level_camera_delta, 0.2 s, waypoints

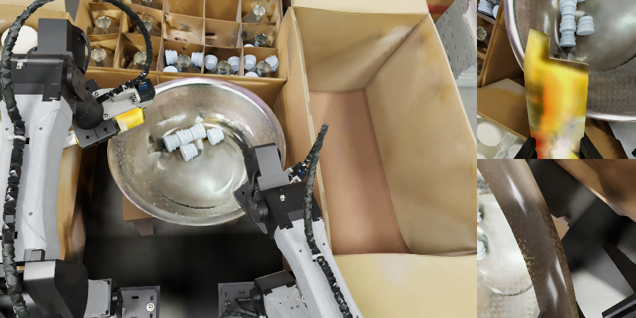R 130 715 192, -1 96 27, 65 21 -73, 10. L -167 610 305, 13 96 25, 46 17 -87, 39. Camera 1143, 12 92 37, 99 -13 0

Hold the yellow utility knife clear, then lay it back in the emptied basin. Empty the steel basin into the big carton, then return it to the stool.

R490478518512500507490 L477482492507506500461
